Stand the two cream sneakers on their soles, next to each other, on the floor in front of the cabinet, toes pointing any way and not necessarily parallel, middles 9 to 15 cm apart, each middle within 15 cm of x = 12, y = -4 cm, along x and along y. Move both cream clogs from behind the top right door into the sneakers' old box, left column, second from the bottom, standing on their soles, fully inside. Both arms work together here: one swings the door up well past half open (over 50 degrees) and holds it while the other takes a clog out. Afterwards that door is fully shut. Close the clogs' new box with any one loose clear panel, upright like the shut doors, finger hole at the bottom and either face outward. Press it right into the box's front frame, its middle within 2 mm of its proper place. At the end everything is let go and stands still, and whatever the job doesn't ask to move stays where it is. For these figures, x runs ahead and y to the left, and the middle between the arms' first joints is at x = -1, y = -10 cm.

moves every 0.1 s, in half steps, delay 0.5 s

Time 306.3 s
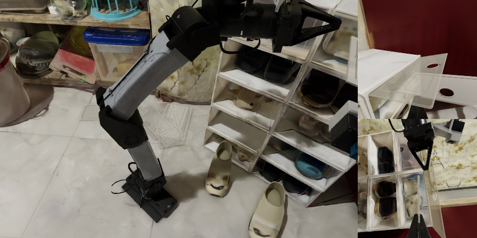C548 R568549305503505600517402505002 L566542341597492478478498403000

R469572539475500483499 L497494500
R469572539475500483499 L500496500
R469572539474500484499 L500496500
R469572539474500484499 L500496500
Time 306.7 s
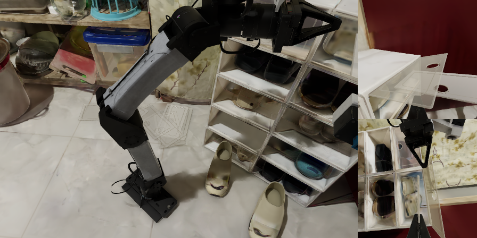C548 R570548307505505600517402504002 L566542341597492478478498403000

R471570536475500483499 L500496500
R482554523482500488499 L500494500
R496530505489500495499 L500496500
R503508498 L500496500
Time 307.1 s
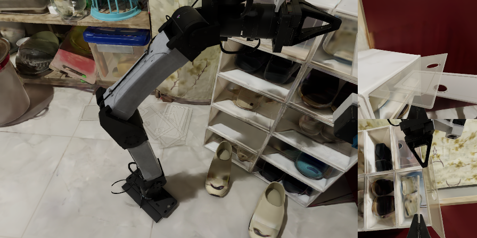C548 R570549307505506600517402505002 L566542341597492478478498403000

R505500496 L500494500
R505496496 L500496500
R503494498 L498494501
R503494498 L499496498
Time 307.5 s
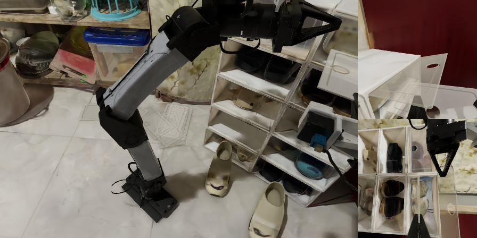C548 R565557312505515599510402515002 L566542341597492478478498403000

R502494496 L499494498
R502494496 L500494500
R502494496 L499496498
R502494499 L499494498
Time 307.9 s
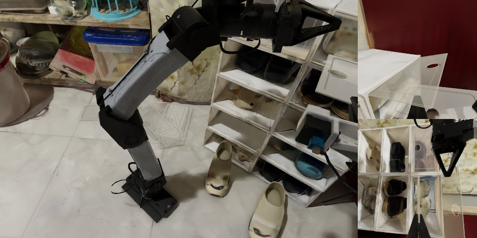C548 R566558312505517598510402516002 L566542341597492478478498403000

L500494500
L500494500
L499494498
L497494500
L500496500
L499494498
R502508499 L500496500
R506518498501496502499 L500496500
R509534496 L500496500
R511538495498494501499 L500496500
R510530507500492500499 L497494500
R509522523500490500499 L499494498
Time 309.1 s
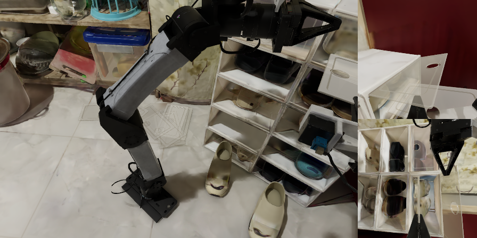C548 R566558312505516599510402516002 L566542341597492478478498403000

R511520539500490497499 L498494501
R510520545499490496499 L498494501
R515516551499488496499 L499494498
R519512558499490496499 L500496500
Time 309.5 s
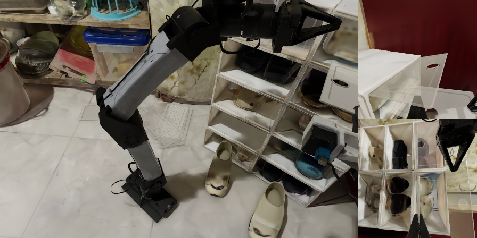C548 R569563311505517598511402517002 L566542341597492478478498403000

R522514565498490497499 L498496501
R522516571498490497499 L500496500
R524512571498490497499 L500496500
R526512567499492498499 L500496500
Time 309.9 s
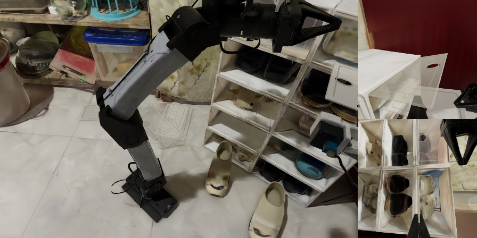C548 R574565316505517598512402516002 L566542341597492478478498403000

R528512569499492498499 L500496500
R530512569499494498499 L498494501
R533510570 L500494500
R536510570 L500496500
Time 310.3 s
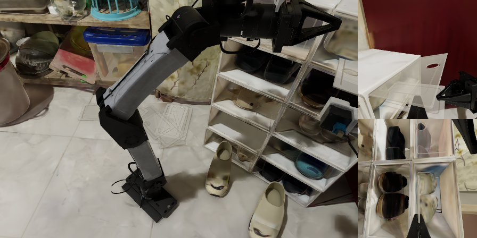C548 R582566325505517598511402516002 L566542341597492478478498403000

R533510560497498500499 L498494501
R529508551498500501499 L500496500
R516504533502502499499 L500496500
R508500519503502498499 L499496498
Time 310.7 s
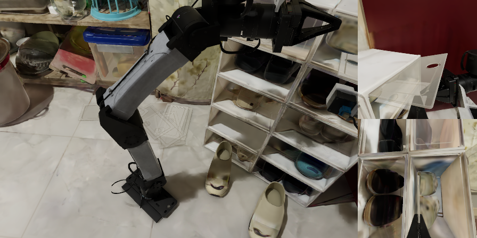C548 R588567335504517599510402516002 L566542341597492478478498403000

R501498509506502495499 L500496500
R500496507509502496499 L500496500
R501492504513504493499 L499496498
R503486498514504492499 L499494498
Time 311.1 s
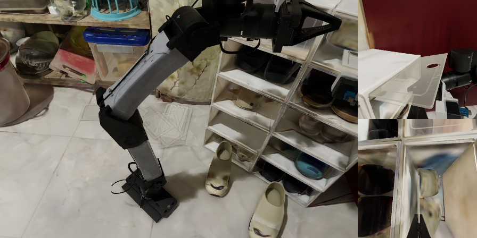C548 R594567343504517598510402516002 L566542341597492478478498403000

R501484492514510492499 L500494500
R499482486516514491499 L500494500
R490482480516520491499 L499494498
R486482473516522491499 L500496500
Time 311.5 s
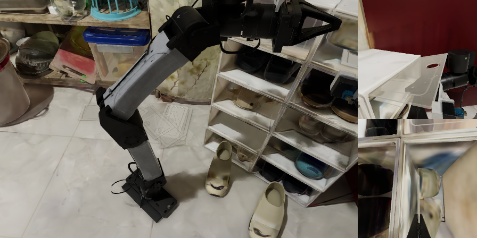C548 R595568344505516599509402515002 L566542341597492478478498403000

R479482468516524491499 L500496500
R477484468516524491499 L500496500
R475484466514524492499 L499496498
R478482466514522495499 L499496498
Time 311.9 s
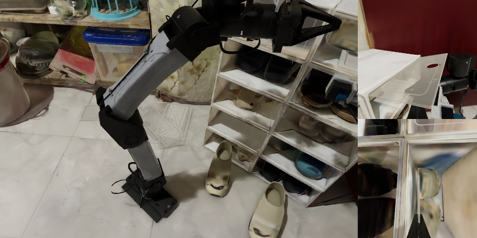C548 R594569345507513599507401513002 L566542341597492478478498403000

R489480471512518496499 L500494500
R492480476512514496499 L499496498
R492480479510510497499 L500496500
R490480480509508496499 L500496500
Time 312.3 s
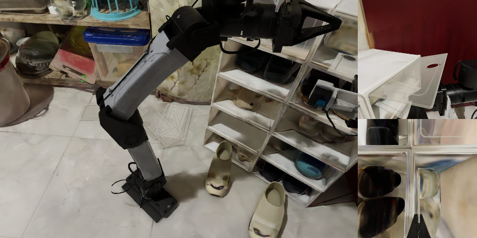C548 R588571342515510598504401509002 L566542341597492478478498403000

R490480480509504496499 L500496500
R489482481508502497499 L500496500
R486482481508502497499 L498494501
R482484481508500497499 L500494500
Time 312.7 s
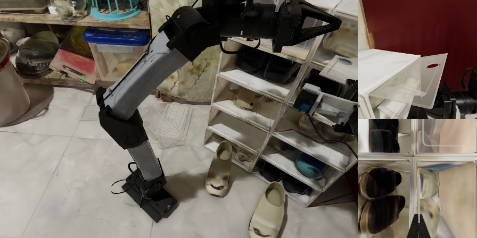C548 R584572340521508597503400507002 L566542341597492478478498403000

R485484483508500497499 L500496500
R491484484506500495499 L498494501
R493484487506498495499 L498494501
R493484487506498495499 L500496500
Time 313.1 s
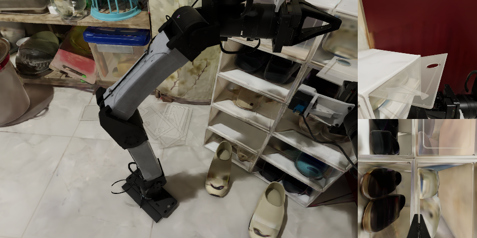C548 R582572339523507597503400507002 L566542341597492478478498403000

R493484487506498495499 L500494500
R493484487506498495499 L498494501
R495484489505498496499 L500494500
R497484492 L500496500
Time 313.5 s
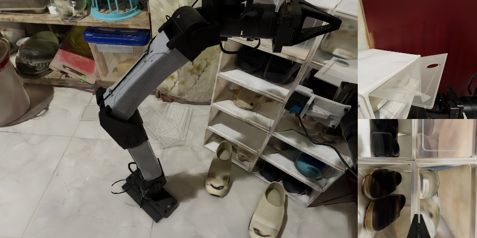C548 R581572338524507597503400506002 L566542341597492478478498403000

R499484496 L498494501
R499484496 L500496500
R500486497 L500496500
R500486497507500503499 L499494498
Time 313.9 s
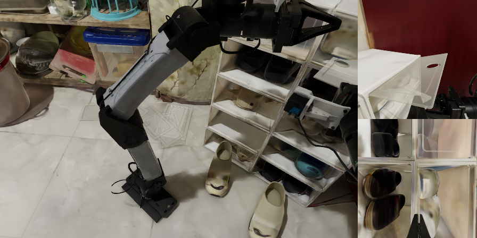C548 R581572337524506597502400506002 L566542341597492478478498403000

R502486496505500504499 L500494500
R502486496505500504499 L500494500
R500488497 L500496500
R502488499 L499494498
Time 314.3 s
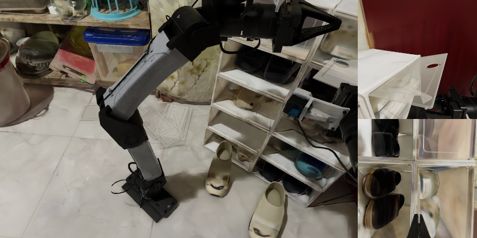C548 R580572337524506597500400506002 L566542341597492478478498403000

R502490499 L499494498
R502492499 L500496500
R502494499 L499496498
R502494499 L500496500
R502496499 L500496500
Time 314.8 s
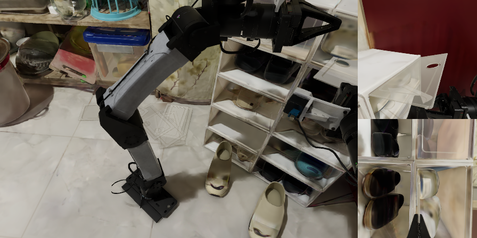C548 R580571337524505597500400506002 L566542341597492478478498403000

R502496499 L499496498
R502496499 L499496498
R502496499 L500496500
R502496499 L500494500
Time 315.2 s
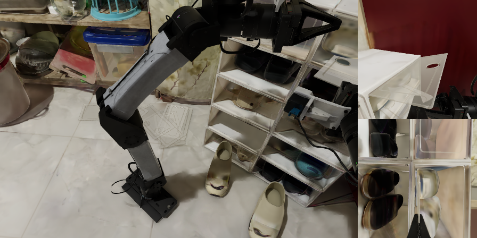C548 R580571337524504597501400504002 L566542341597492478478498403000

L498494501
L499496498
L500494500
L498494501
L500494500
R497500500499508498499 L500496500
R495500496500516497499 L498494501
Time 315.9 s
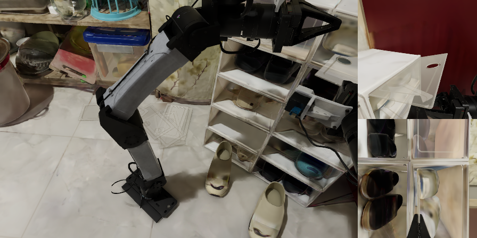C548 R580570337524504597501400504002 L566542341597492478478498403000

R484500499500518497499 L500496500
R478506504499518498499 L500494500
R474512509496516498499 L498494501
R473518510495514496499 L500494500
R471522501494508495499 L500496500
R473522493494504495499 L500496500
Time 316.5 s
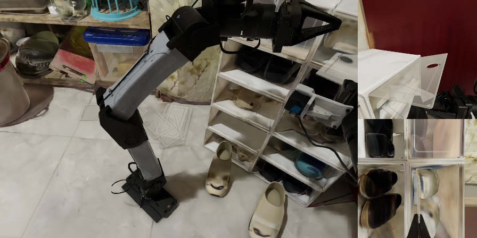C548 R579568335525502597502400502002 L566542341597492478478498403000

R473522487493500493499 L500496500
R474524482493498493499 L500496500
R477524475493494493499 L500496500
R479526471491490491499 L499494498
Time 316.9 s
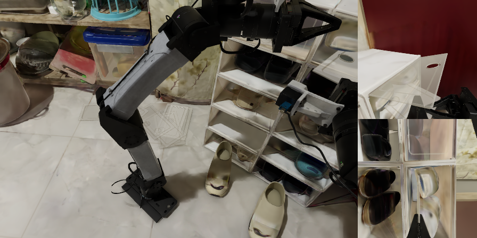C548 R576567334531501595503400500002 L566542341597492478478498403000

R483530470490488493499 L499494498
R487532475489488491499 L500494500
R487536482487488489499 L500494500
R487540489487490489499 L499494498
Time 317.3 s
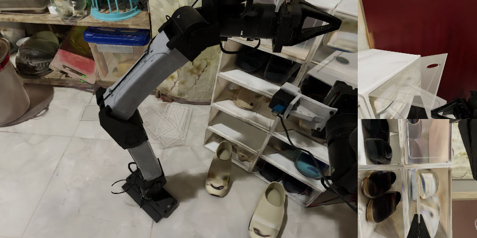C548 R572566331531500595503400499002 L566542341597492478478498403000

R488542494486492488499 L499496498
R486542495486492488499 L499496498
R486542495486494488499 L500496500
R488542497486494488499 L500496500
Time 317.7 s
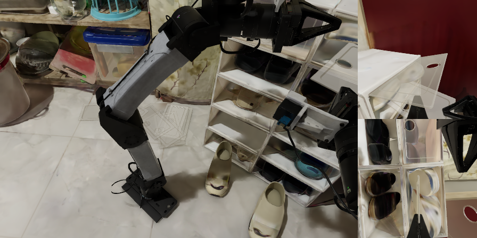C548 R571564325526499597505400498002 L566542341597492478478498403000

R487544502486496488499 L499496498
R486544508486496488499 L499496498
R485544511486498488499 L500496500
R485544513486498488499 L500494500
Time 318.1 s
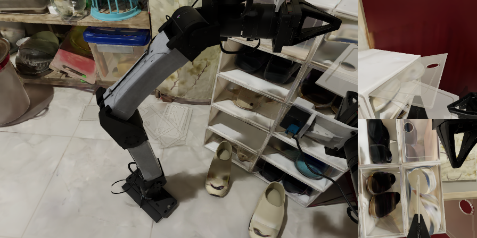C548 R572564321523498597505400497002 L566542341597492478478498403000

R485546513486498488499 L500494500
R487542512487498489499 L500496500
R490532510489498491499 L500494500
R493520507494500495499 L499496498
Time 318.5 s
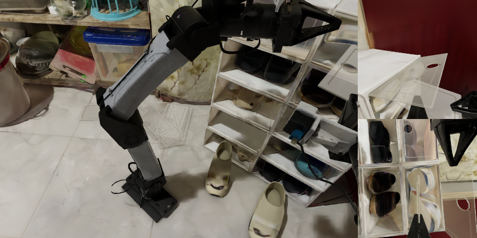C548 R572563320521498598505400497002 L566542341597492478478498403000

R495512506 L500496500
R495508506 L498496501
R496506505 L498496501
R498504504 L500496500
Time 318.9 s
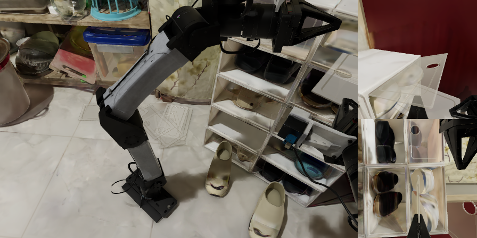C548 R571567321521501598502400500002 L566542341597492478478498403000

R498504504 L500496500
L498496501
L500496500
L500496500
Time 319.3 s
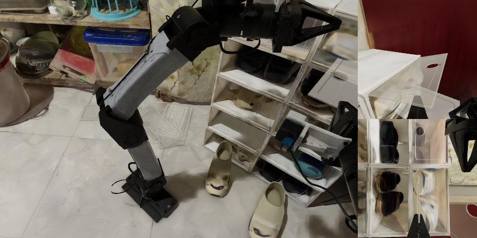C548 R570569321520502598501400502002 L566542341597492478478498403000

L500494500
L498494501
L500496500
R499500488500498500499 L500494500
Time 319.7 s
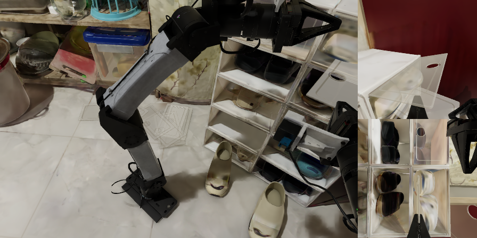C548 R570569321520503598500400503002 L566542341597492478478498403000

R496502478 L498496501
R495500469498496501499 L500494500
R499494461 L500496500
R504490458501496502499 L500494500
R506492461 L500496500
R510494466 L498494501
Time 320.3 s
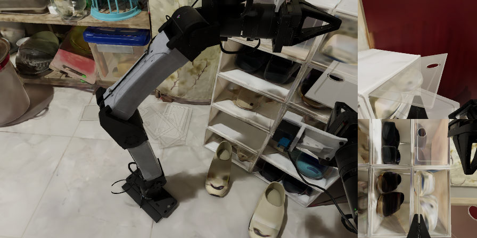C548 R569570321520503598500400503002 L566542341597492478478498403000

R509496471500500503499 L500494500
R508498474 L500496500
R508500474498498501499 L499496498
R510500476 L500494500
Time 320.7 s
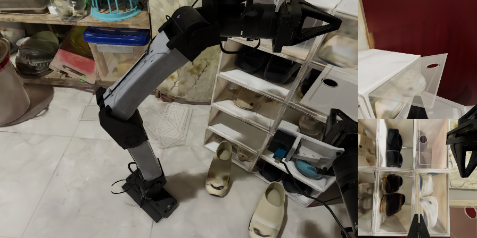C548 R566570317516503599499400504002 L566542341597492478478498403000

R512500479 L500494500
R512500486 L499494498
R513502491 L500494500
R513502491 L499494498
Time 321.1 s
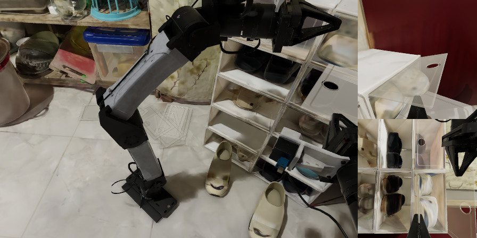C548 R565570314514503599499400503002 L566542341597492478478498403000

R513502491 L499494498
R514502492 L499496498
R511500495 L499494498
R508500497 L500496500
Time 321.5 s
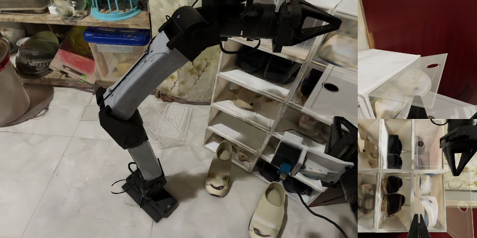C548 R565569312512503599500400503002 L566542341597492478478498403000

L500496500
L500496500
L499496498
L500494500
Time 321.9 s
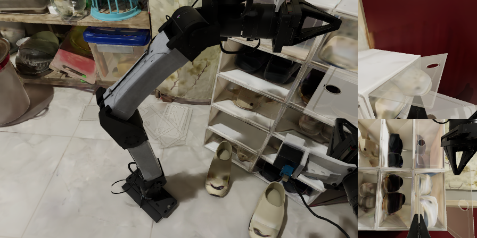C548 R566569311513503599500400503002 L566542341597492478478498403000

L498494501
R502508513489496505499 L500496500
R504514526477490509499 L500496500
R511502539475490513499 L500494500
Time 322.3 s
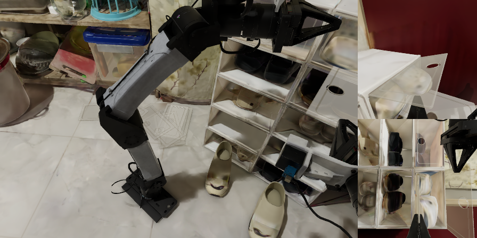C548 R566569311513503599500400503002 L566542341597492478478498403000

R513494545479488515499 L500494500
R514498549484488512499 L500496500
R516500553487488509499 L497494500
R519502558490488507499 L500496500
R522504561492490506499 L499496498
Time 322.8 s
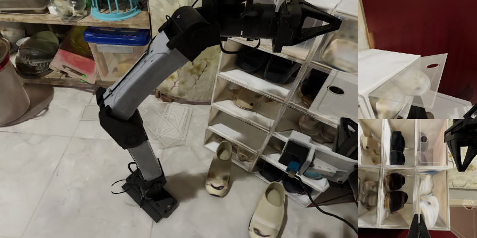C548 R569569313514508599503400508002 L566542341597492478478498403000

R522504561494490505499 L500494500
R521504564495490504499 L500496500
R521506566497490502499 L500496500
R524508567498490501499 L498496501
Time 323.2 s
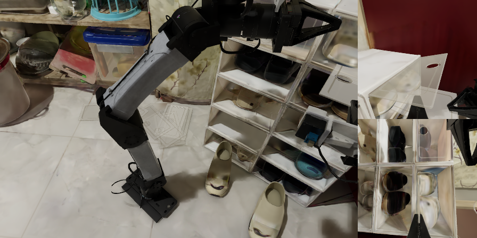C548 R575567321513515598509401514002 L566542341597492478478498403000

R525508568498492501499 L499494498
R523508570498492501499 L500496500
R527508572498494501499 L498496501
R532510571 L500496500
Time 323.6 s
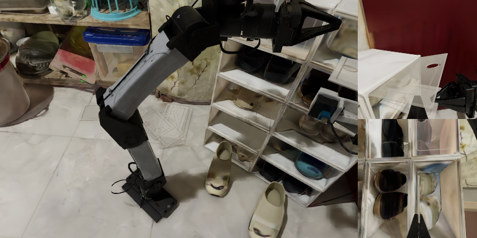C548 R582566329513517598511402515002 L566542341597492478478498403000

R524508554498496501499 L500494500
R515508541 L498494501
R503502525501498502499 L500494500
R500498517503498500499 L498494501
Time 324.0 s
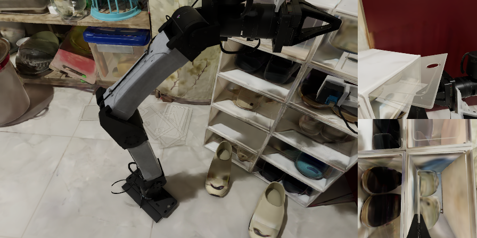C548 R588567338513517598511402516002 L566542341597492478478498403000

R498496514506500498499 L498494501
R497492512509498496499 L500496500
R494492512511498495499 L499494498
R495486504513500493499 L500496500
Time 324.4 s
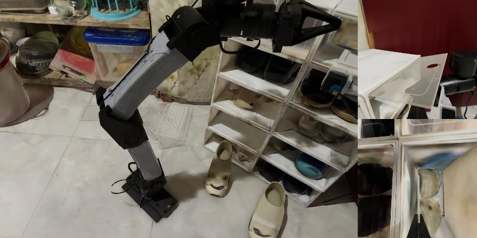C548 R593567344514517598510402516002 L566542341597492478478498403000

R494484495514500492499 L498494501
R491480487515502494499 L499496498
R484482477515502494499 L499496498
R477482465515502494499 L499494498
